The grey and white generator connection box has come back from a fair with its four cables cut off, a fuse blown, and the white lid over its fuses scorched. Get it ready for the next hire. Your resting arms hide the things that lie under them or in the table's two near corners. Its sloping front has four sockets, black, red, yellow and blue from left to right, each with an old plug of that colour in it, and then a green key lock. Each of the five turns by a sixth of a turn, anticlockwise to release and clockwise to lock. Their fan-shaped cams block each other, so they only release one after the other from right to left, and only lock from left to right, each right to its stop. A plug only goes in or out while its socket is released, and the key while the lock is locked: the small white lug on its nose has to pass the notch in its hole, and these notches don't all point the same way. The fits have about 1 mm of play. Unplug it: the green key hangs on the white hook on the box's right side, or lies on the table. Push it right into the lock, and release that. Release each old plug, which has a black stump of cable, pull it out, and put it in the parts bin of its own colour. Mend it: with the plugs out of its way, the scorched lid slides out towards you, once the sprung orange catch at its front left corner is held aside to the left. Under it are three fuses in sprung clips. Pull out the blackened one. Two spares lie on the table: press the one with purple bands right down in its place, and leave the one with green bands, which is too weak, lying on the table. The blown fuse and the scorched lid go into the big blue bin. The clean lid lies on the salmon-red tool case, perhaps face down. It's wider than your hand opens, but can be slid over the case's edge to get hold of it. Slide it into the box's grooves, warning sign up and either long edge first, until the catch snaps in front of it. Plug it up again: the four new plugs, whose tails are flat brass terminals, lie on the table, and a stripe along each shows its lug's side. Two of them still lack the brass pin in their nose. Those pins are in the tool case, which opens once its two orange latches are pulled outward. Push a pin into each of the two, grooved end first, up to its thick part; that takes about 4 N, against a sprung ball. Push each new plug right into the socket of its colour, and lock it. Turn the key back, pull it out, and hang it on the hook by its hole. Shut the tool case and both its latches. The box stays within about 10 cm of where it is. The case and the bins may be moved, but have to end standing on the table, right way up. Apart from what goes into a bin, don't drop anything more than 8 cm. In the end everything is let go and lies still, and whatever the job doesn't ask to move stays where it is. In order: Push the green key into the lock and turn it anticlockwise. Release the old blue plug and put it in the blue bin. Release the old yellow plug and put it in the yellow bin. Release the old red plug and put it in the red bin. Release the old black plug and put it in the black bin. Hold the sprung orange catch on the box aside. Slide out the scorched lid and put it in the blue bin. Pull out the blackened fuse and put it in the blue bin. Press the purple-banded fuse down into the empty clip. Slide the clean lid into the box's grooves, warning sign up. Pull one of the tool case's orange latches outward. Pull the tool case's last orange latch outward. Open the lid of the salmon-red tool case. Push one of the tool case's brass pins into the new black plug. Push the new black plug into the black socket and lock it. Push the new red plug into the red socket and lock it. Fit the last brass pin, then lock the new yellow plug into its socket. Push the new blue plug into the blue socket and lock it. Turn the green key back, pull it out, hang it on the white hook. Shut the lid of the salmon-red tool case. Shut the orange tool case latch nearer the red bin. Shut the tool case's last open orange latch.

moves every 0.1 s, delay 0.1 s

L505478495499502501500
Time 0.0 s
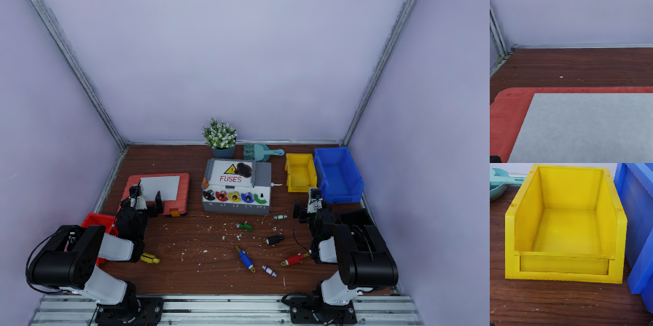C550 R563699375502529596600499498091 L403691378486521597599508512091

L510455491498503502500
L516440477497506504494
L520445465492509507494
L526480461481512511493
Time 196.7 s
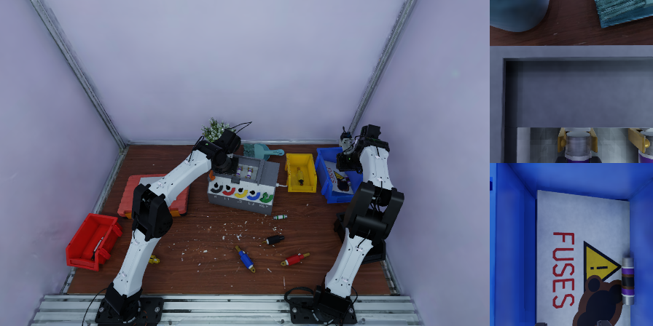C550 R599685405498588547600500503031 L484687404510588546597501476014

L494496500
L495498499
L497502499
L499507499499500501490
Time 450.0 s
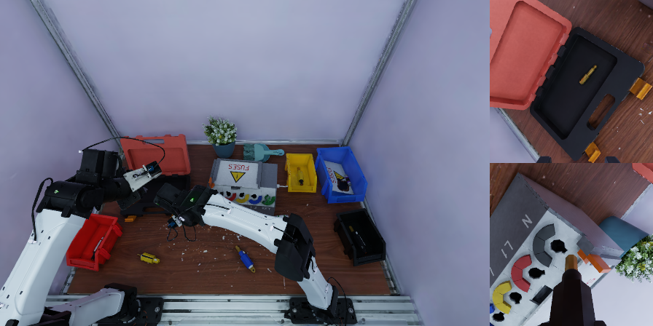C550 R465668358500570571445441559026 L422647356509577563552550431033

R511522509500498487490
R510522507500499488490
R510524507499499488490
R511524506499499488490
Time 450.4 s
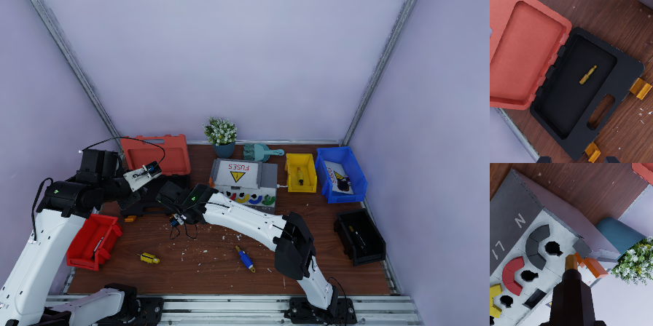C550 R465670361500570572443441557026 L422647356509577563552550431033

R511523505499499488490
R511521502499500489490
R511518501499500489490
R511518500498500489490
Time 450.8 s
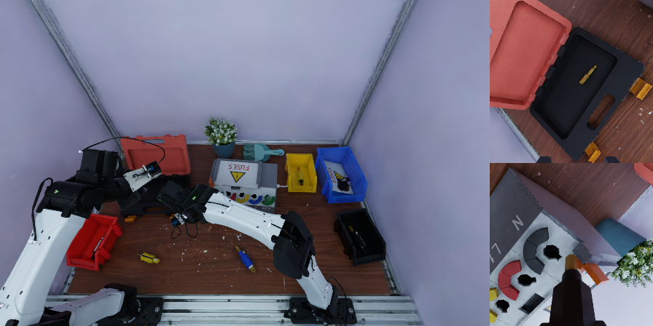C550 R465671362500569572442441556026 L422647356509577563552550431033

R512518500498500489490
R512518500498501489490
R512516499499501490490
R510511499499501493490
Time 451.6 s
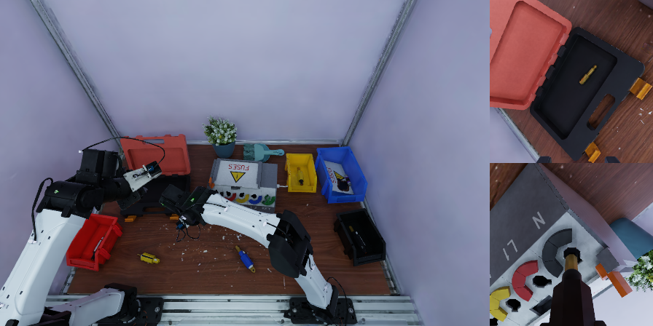C550 R468676362507570571436449558026 L422647356509577563552550431033

R499498499
R499498499
R499498499
R499498499
R499498499
R499498500
R499498500
R499498499
R499498499
R499498500
R499498500
R499498500
R499498500
R499501501502501501490
R498503502504502502490
R499503502504502501490
R500503502503502501490
R500499502503502502490
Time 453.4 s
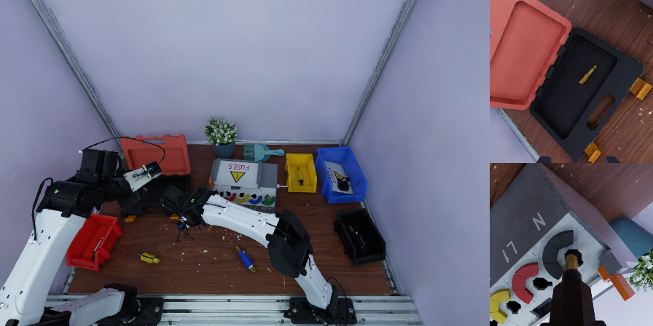C550 R469677363508570571437448557026 L422647356509577563552550431033

R500500501502501502490
hold
hold
R500497502
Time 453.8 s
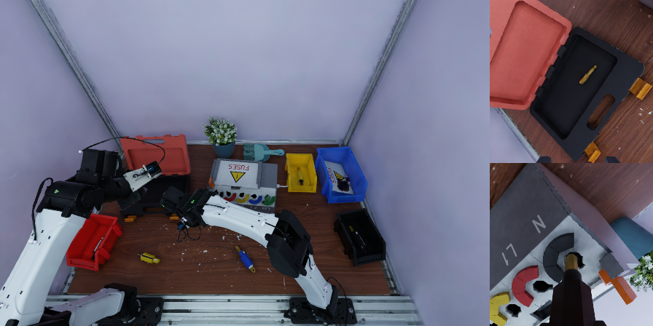C550 R469678363508569572437448557026 L422647356509577563552550431033

R501497504
R502499505
R502500505
R502501505
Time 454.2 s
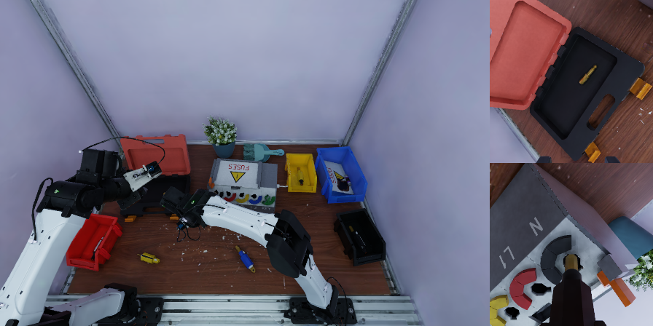C550 R468679363507568573437446557026 L422647356509577563552550431033

R502502507501501500490
R502502507
R502504508
R502506509
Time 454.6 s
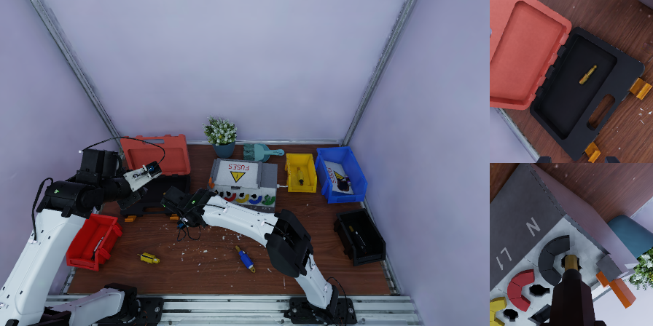C550 R468679364507568573438445557026 L422647356509577563552550431033

R502507508
R502508509
R501510509
R501510508
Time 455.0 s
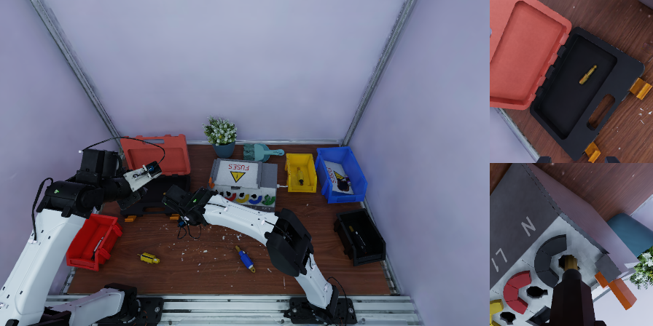C550 R469679366507567574439444557026 L422647356509577563552550431033

R500510507
R500509506
R500508505
R500508505
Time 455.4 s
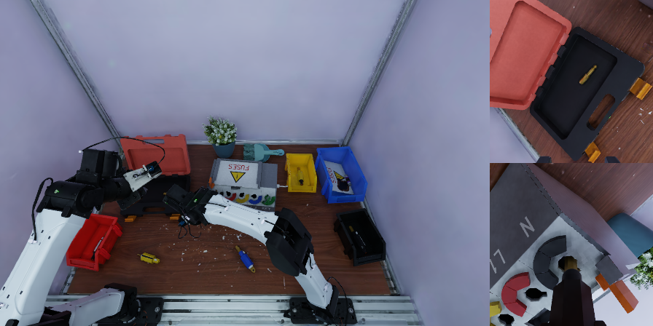C550 R469680366507567574439444557026 L422647356509577563552550431033

R500508506
R500509506
R499509506
R499509505
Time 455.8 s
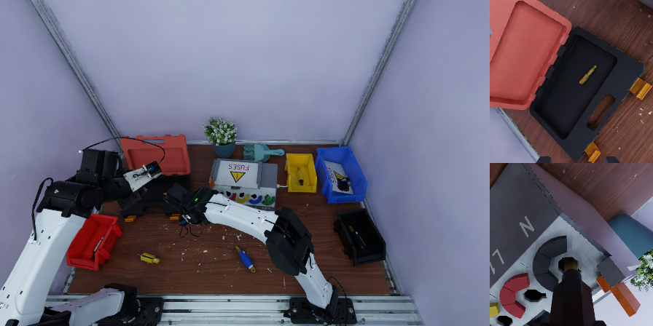C550 R469680367507568573439445557026 L422647356509577563552550431033

R498507503
R498506502
R498505501
R498505501
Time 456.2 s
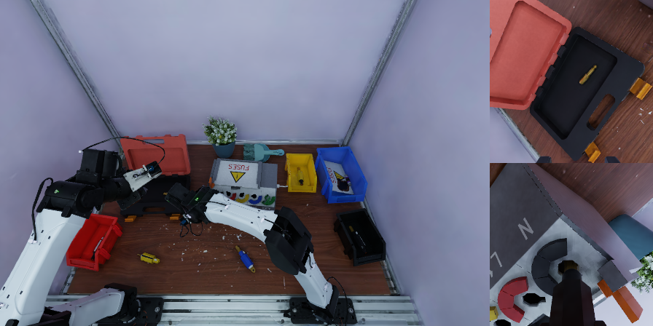C550 R469681368508568573438445557026 L422647356509577563552550431033

R499505501
R499505501
R499503500
R500502499
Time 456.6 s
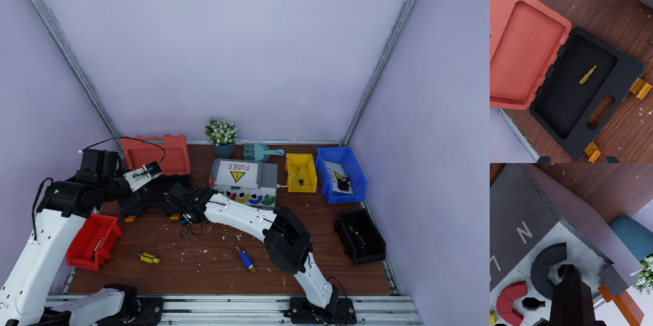C550 R469682369508567573439445557026 L422647356509577563552550431033

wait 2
R501503497498499499490
R502506495497499498490
R502507495496499497490
R503509493495499497490
R504511491493498496490
R504513491493498495490
R504512492493498496490
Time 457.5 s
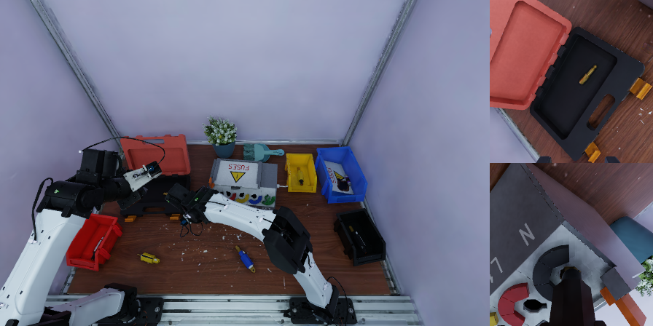C550 R469683368508568573438446557026 L422647356509577563552550431033

R503509493494499497490
R504511492494498496490
R504513492493498496490
R503513492493498496490
R504513493493498496490
R502511495495499497490
R501510497496499498490
R501509498496499499490
R501508499497499499490
R501506501498500500490
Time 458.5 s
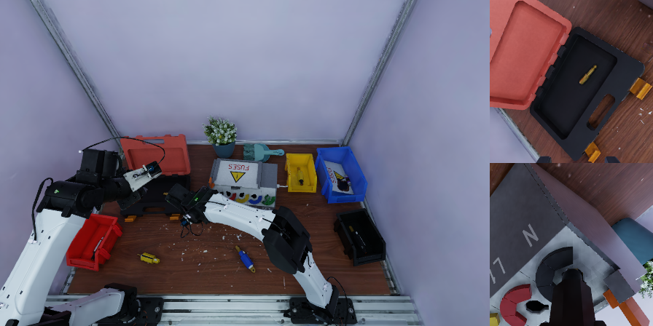C550 R469683369508568573437447557026 L422647356509577563552550431033

R500505500
R500506502
R500507504
R500506504499499501490
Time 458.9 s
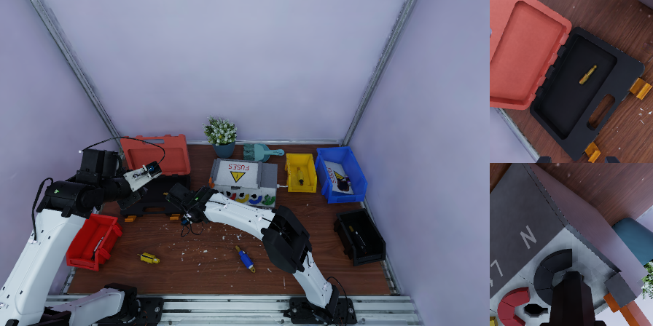C550 R469684370509568573438447557026 L422647356509577563552550431033

R499505505
R499505506
R499503505499500501490
R499503503
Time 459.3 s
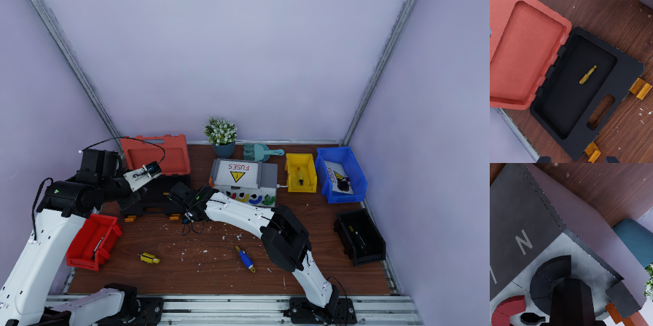C550 R470685371508568573438447557026 L422647356509577563552550431033

R499502502
hold
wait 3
R499500501500505507490
R499500501500510512490
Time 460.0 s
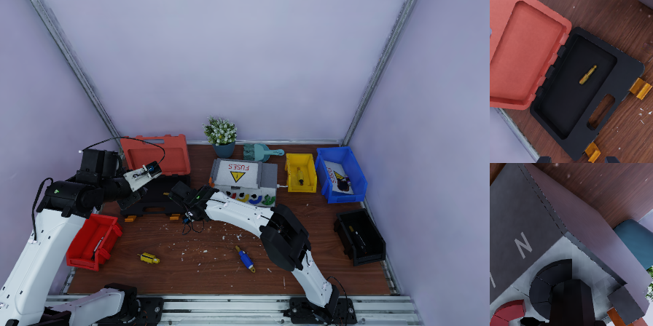C550 R470686372509568572438447558026 L422647356509577563552550431033

R499499501501515517490
R499499501501518520490
R499499501501519521490
R499499501501520521490
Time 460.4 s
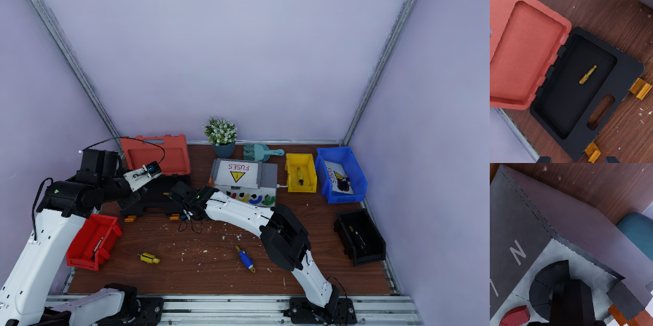C550 R470686372508569572452439563026 L422647356509578563552550431033

R499499501501521522490
R499499501501521522490
R499499501502521522490
R499499501502521522490
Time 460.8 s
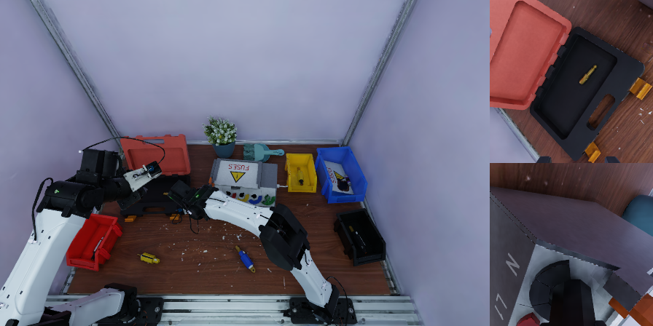C550 R470686372509569572475432569026 L422647356509578563552550431033

R499499501502521523490
R499499501502521523490
R499499501501521523490
R499499501501521523490
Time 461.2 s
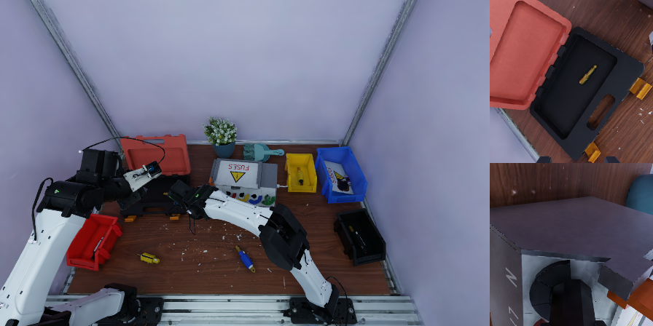C550 R470686372510569572501428569026 L422647356509578563552550431033

R499499501501519520490
R499499501501517518490
R499499501501515516490
R499499501501514515490
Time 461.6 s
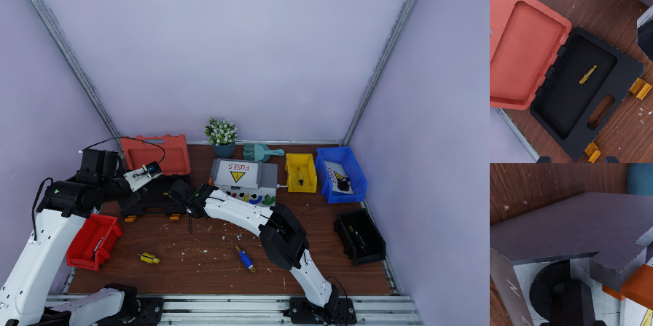C550 R470685372510569571524429566026 L422647356509578563552550431033

R499498501501514515490
R499498501501514515490
R499499501501514515490
R499499501501514515490
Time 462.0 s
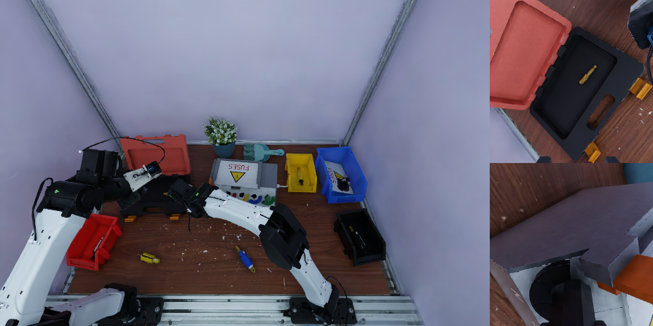C550 R470685372510570571540432561026 L422647356509578563552550431033

R499499501501510511490
R500500500500500500490
hold
hold
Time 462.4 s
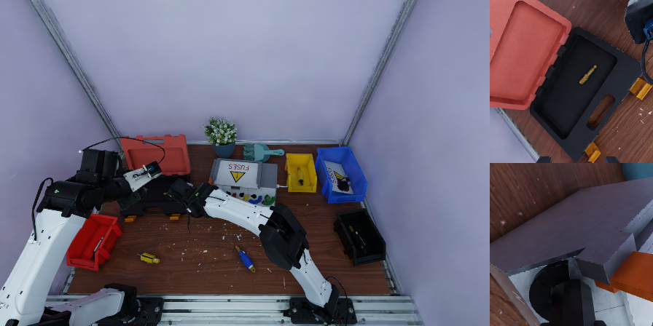C550 R470685372511570571543432560026 L422647356509578563552550431033

hold
hold
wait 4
R500500500500501501517
R500500500500501501517
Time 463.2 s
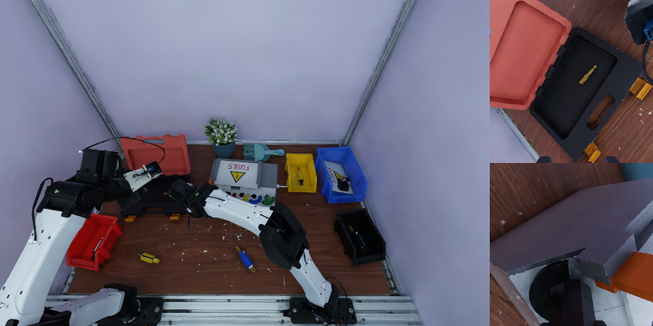C550 R470685372511570571543432560027 L422647356509578563552550431033

R500500500500501501513
hold
hold
hold
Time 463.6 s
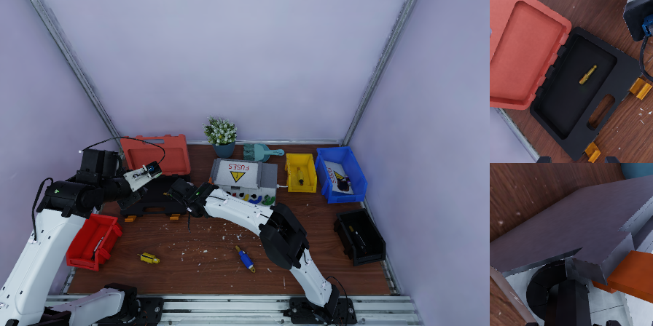C550 R471685373511570571544433559041 L422647356509578563552550431033

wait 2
R497486484
R494472470
R495458457
R498449450500500500500
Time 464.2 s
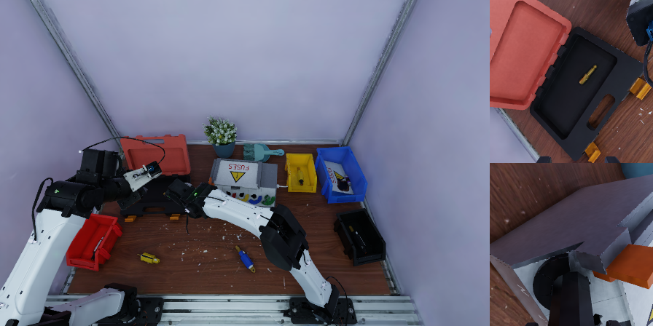C550 R468682369510570571545434560041 L422647356509578563552550431033

R523460465497508501500
R546472484495516503500
R549481496495517502500
R552486502494518505500
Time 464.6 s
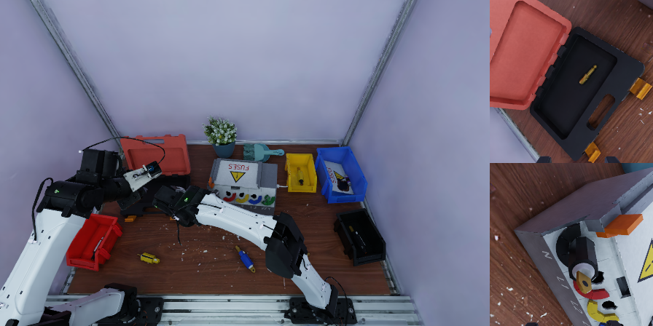C550 R469673359511572568550437559041 L422647356509578563552550431033

R551491502493519507500
R541493499494514506500
R541493501494516508500
R542494501493516509500
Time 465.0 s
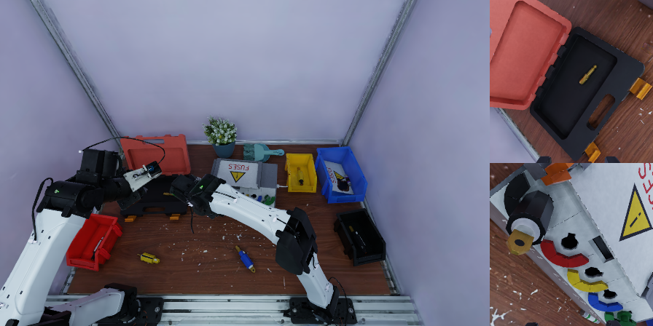C550 R482673361519577561563443552041 L422647356509578563552550431033

R536495499494513507500
R541495501494515508500
R542496500493516509500
R535497497494513507500
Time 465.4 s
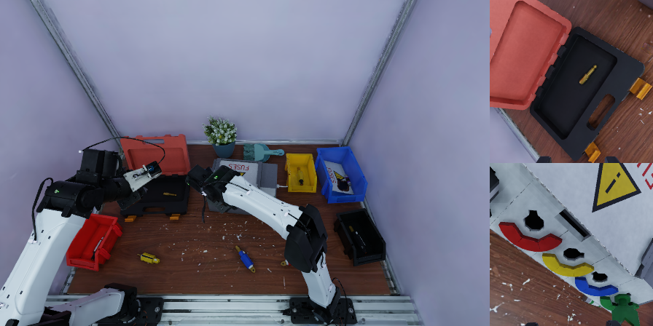C550 R493673363522582553575451544041 L422647356509578563552550431033

R538496497494516508500
R540498492494517509500
R545500488493520510500
R548500488493523511500
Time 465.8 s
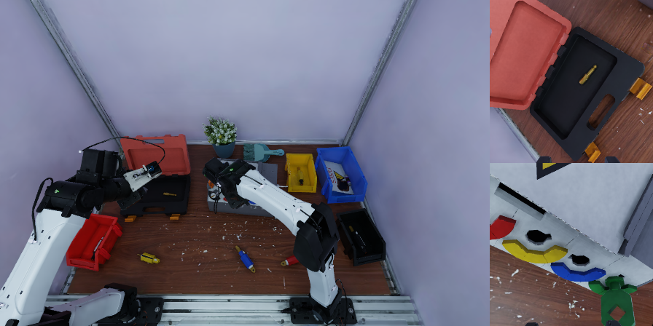C550 R504675364524587544586460533041 L422647356509578563552550431033

R545499486493523512500
R543501483493523511500
R541502480493523511500
R539502478493523511500
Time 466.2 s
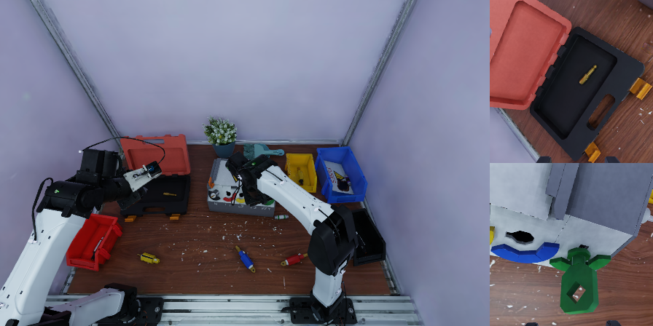C550 R518677362524592533595471512041 L422647356509578563552550431033

R538503476493523511500
R536503474493523510500
R534503473492523510505
R532503471492524510505
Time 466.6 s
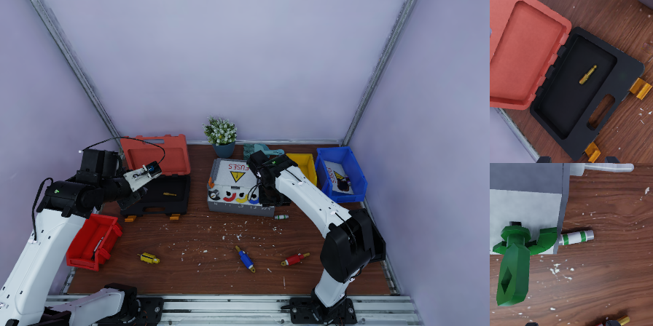C550 R530679358521595522598482488043 L422647356509578563552550431033

R530504470492524510500
R529505468492524510500
R526505467493524510500
R524505466493524510500
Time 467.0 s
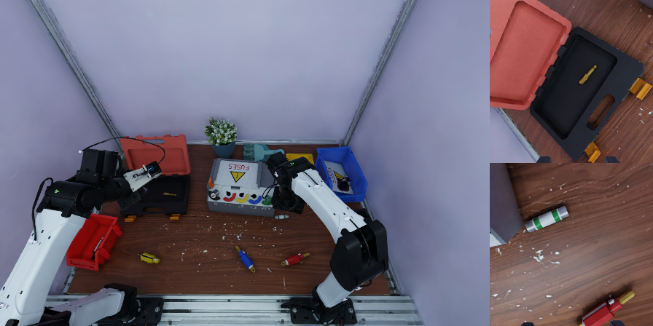C550 R539681351515598511593490464046 L422647356509578563552550431033

R521505465493523510500
R519505465492523510500
R515505465492524509500
R512506465492524509500
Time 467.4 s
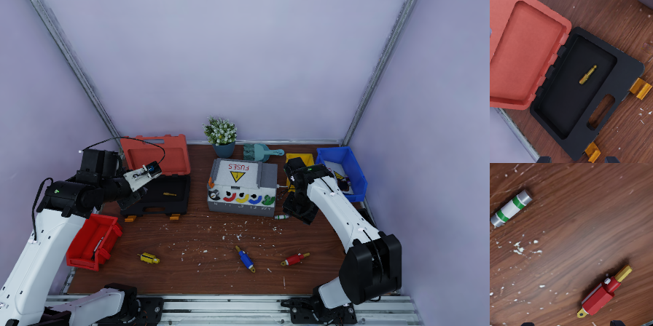C550 R546684344507600504581496442046 L422647356509578563552550431033

R509507464492524510500
R509508464492524510500
R508509464492524510500
R506510465492524510500
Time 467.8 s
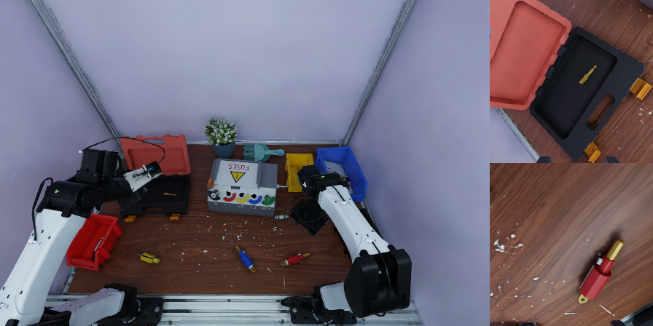C550 R550687336498600497564499423046 L422647356509578563552550431033

R505513465492524510500
R504515467492524510500
R500518473494518508500
R497518481496511506500
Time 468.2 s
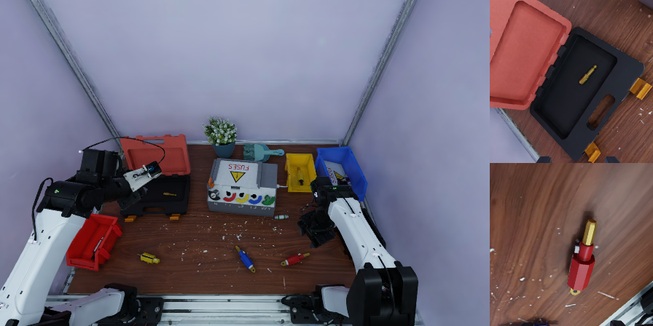C550 R552691327488599492543498410046 L422647356509578563552550431033

R494517487498506504500
R495514490499504503500
R497512491500503502500
R497509491
